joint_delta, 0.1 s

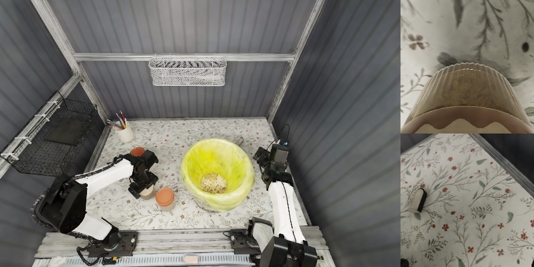R joints -17 56 41 -22 5 18, 304 -408 196, 74 -30 -60, -50 -84 -20, 94. L joints -29 88 54 -57 0 -79, 212 189 57, -3 2 -100, 76 -65 -3, 82. Camera -130 -71 883, 65 -1 -76, -2 -100 0

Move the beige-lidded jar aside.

L598462499476497727484
